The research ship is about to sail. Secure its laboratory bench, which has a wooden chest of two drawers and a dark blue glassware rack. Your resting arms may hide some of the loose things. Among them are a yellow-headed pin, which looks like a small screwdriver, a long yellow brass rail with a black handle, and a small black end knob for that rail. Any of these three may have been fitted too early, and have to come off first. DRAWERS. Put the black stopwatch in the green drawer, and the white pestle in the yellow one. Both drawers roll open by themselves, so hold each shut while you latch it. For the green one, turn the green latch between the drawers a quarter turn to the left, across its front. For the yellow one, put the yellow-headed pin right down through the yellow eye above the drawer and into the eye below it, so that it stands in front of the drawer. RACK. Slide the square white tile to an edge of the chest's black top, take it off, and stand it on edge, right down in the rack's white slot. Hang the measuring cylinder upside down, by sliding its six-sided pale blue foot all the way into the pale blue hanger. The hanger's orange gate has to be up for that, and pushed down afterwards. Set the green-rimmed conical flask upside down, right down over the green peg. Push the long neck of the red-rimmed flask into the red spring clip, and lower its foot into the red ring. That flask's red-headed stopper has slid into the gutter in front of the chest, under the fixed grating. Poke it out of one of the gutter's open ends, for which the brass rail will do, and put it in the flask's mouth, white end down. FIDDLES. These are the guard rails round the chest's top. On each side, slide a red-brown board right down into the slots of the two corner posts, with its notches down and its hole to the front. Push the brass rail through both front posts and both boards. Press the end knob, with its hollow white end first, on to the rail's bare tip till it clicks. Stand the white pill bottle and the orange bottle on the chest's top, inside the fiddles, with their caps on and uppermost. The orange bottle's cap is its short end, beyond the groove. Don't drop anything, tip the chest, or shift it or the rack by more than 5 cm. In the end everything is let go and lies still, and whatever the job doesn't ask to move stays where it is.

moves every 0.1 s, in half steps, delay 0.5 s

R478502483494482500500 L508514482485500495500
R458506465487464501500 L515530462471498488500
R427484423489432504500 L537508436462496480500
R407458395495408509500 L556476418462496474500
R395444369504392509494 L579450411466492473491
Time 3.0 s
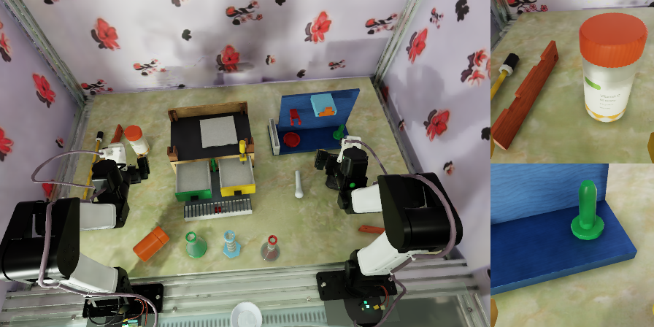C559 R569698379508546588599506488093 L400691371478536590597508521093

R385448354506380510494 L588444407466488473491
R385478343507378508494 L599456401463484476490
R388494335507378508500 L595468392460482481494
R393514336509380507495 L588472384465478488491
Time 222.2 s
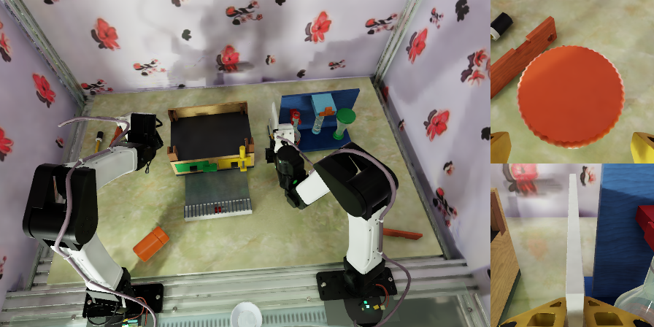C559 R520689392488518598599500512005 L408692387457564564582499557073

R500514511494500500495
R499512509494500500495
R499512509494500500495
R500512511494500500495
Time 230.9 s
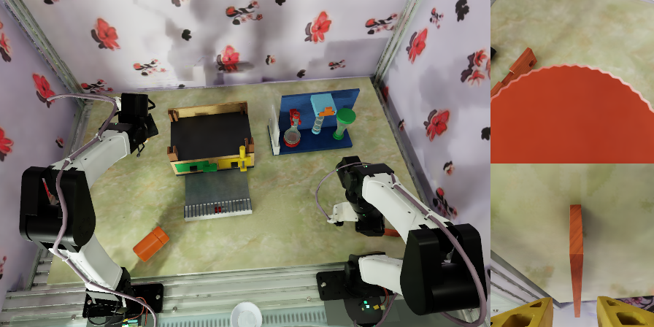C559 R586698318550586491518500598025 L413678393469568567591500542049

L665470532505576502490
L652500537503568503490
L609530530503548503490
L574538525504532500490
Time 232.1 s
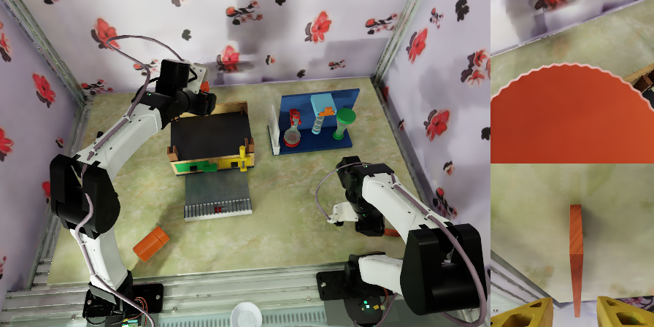C559 R586698318550586491518500598025 L464661405527564572594499466049

L518512497500508500490
L512510497
L506504498
hold
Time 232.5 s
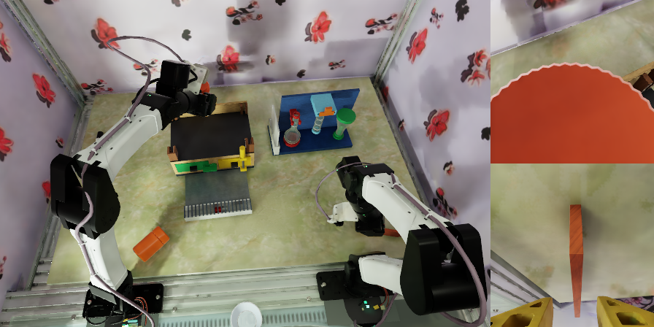C559 R586698318550586491518500598025 L464662405527564572594499465049

hold
hold
hold
L500504504
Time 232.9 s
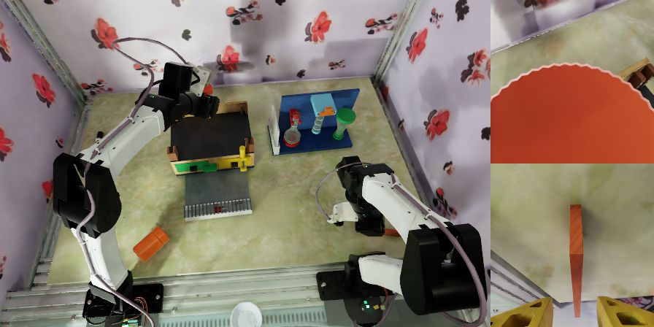C559 R586698318550586491518500598025 L466663404529564571593499462049

L501508508503498497490
L500526511
L499540509
L499540509
L498532507
L498520507
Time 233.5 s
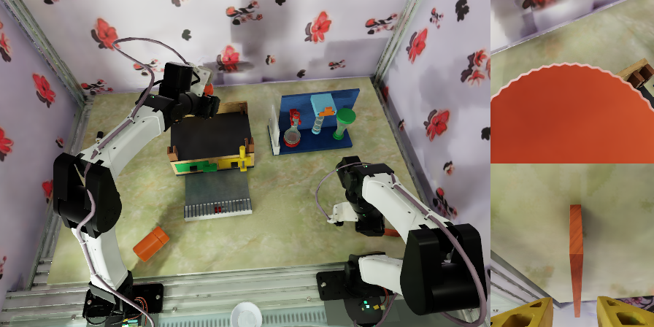C559 R586698318550586491518500598025 L466663405530563571592499462049

L498514505
L498512505
L498512505501498497490
L498508505
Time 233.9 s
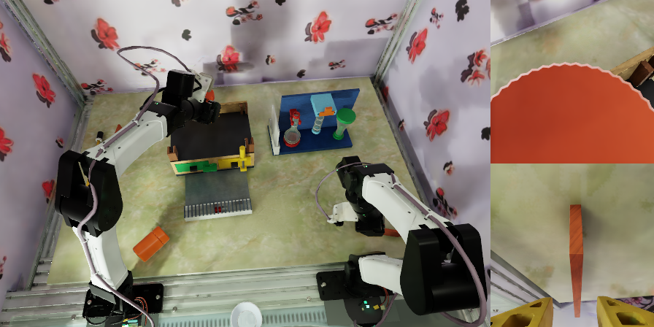C559 R586698318550586491518500598025 L466670405530564571592499461049

L497510503497498499490
L496514500
L495516498
L495512498
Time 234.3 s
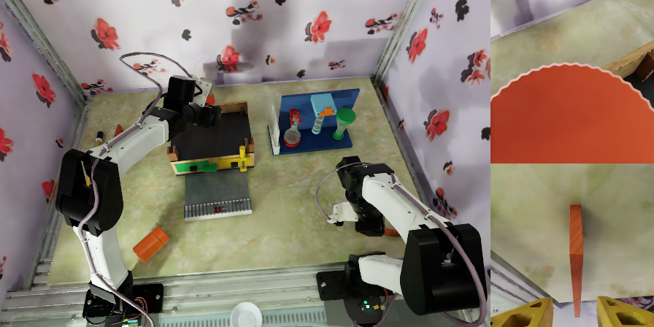C559 R586698318550586491518500598025 L466674405530563571592499461049

L496506501
L495500504
L495500504
L495500504
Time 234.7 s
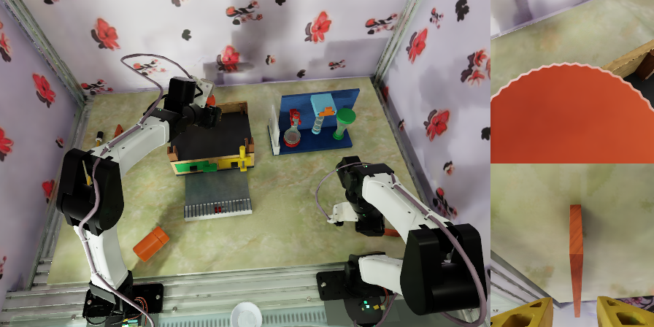C559 R586698318550586491518500598025 L467675405530563571592499461050

L497500503
hold
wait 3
L500498500498498501516
L500500500498498501516
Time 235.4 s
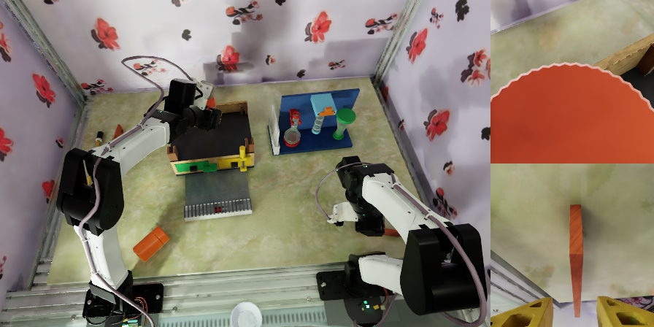C559 R586698318550586491518500598025 L466676404530564571592499461050

L494494491496498501514
L489488483
L479472459494498502500
L470456434493500503500
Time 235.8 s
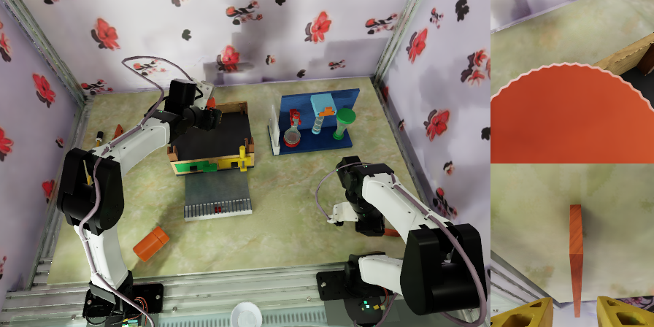C559 R586698318550586491518500598025 L466676404530564571592499461050

L462442408491500504500
L456426393493502505500
L447448370485506510500
L439482350472508517500
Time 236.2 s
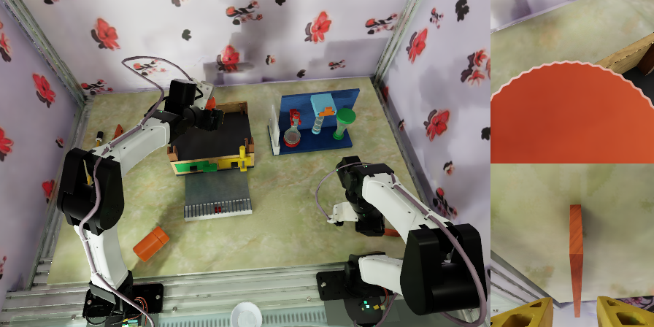C559 R586698318550586491518500598025 L466677404530564570592499461064

L430524326459514527500
L426548310450516532500
L423558298446520536506
L423556294444522537506
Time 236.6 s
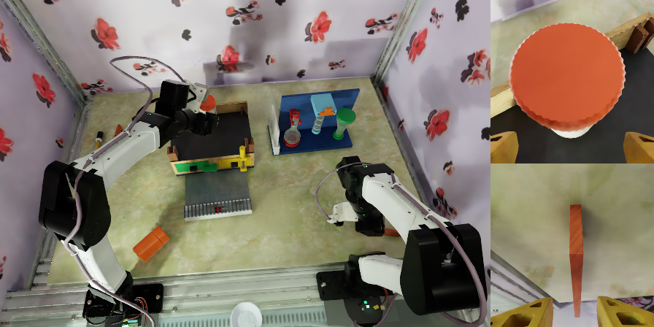C559 R586698318550586491518500598025 L462668392530566569592499461064

L423554294442522538505
L421556293440524539500
L419558293435524543500
L417560294432526546500
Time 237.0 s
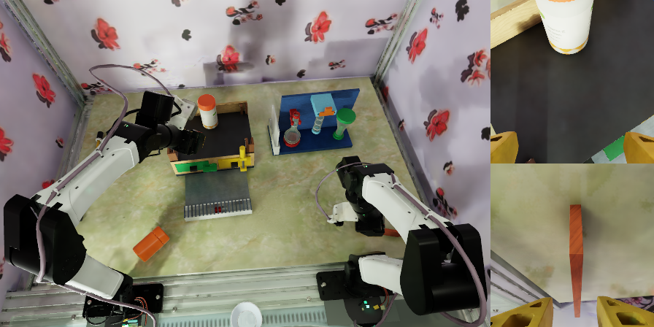C559 R586698318550586491518500598025 L453670369525580555590501457066

L421562305431526549505
L425566315432530550505
L436574347442526544500
L440580375453524538500
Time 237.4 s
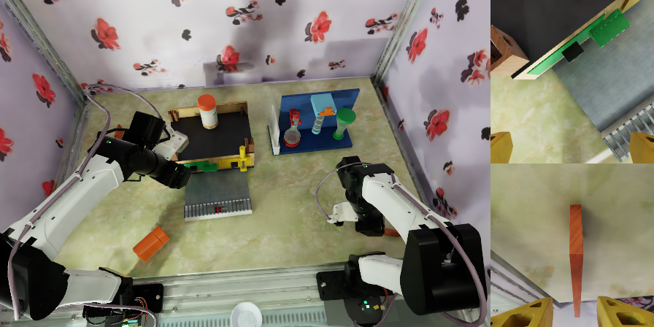C559 R586698318550586491518500598025 L445676347518592535587502450071

L449566408464516529500
L457550433475512523500
L466526457485510517500
L472512468491510514500
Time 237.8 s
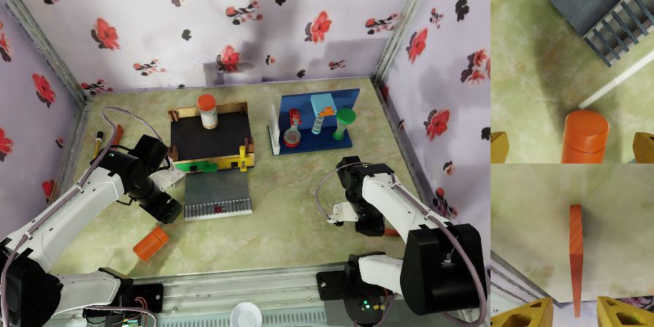C559 R586698318550586491518500598025 L438686325504600506581500441075

L474504472490510513500
L475502469490510513500
L474502467488510513500
L474502467488508513500
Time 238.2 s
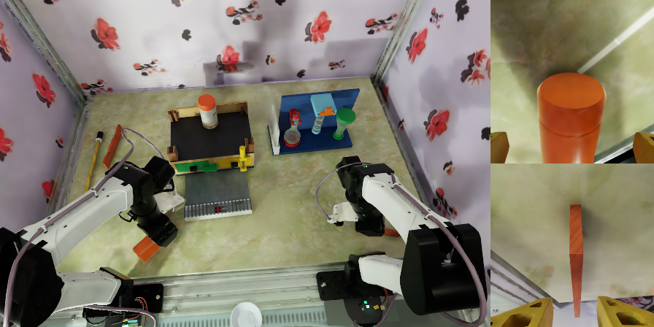C559 R586698318550586491518500598025 L434697314495599491578498438075

L475500469488508513500
L480498471489506511500
L484496476492504507500
L491496482493502505500
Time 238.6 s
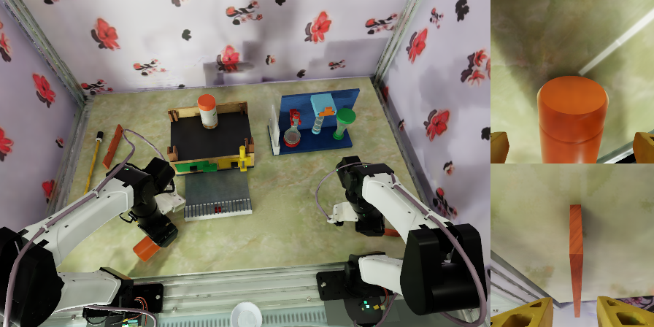C559 R586698318550586491518500598025 L434698314495600492578499437075

L496496491
L499496496
hold
L501498504
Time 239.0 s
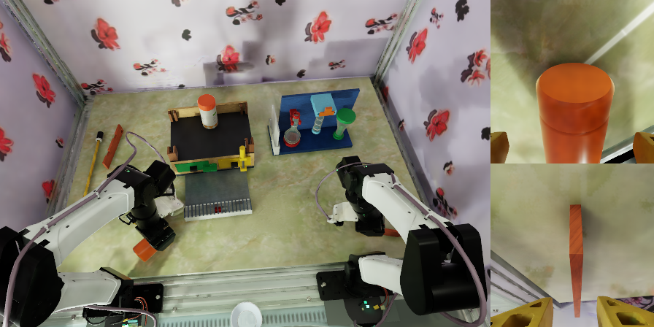C559 R586698318550586491518500598025 L432698311489599488575500434075

L501498504
L501498504
L501498504
L503498503
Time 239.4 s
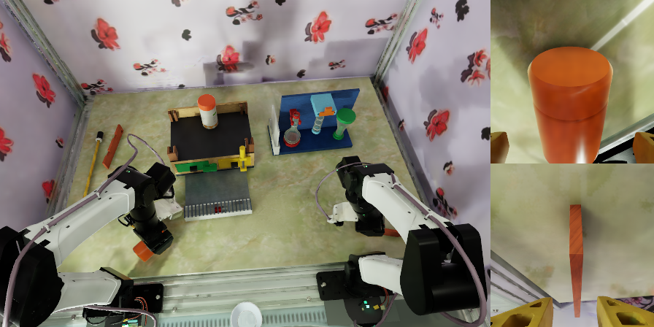C559 R586698318550586491518500598025 L431698310488598486575500434075

L501500504
L501500504
hold
L503500503
L503500503
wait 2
R504506509504496499500 L503508507505500496500
R507514519506494500500 L503516514507502495500
R514528520508494499500 L503532512507504495500
R521536515506494498500 L501544508505504496500
R521532509504494499500 L500540506505502496500
R520528507503494497500 L498536507
R519526505 L500532506504500499500
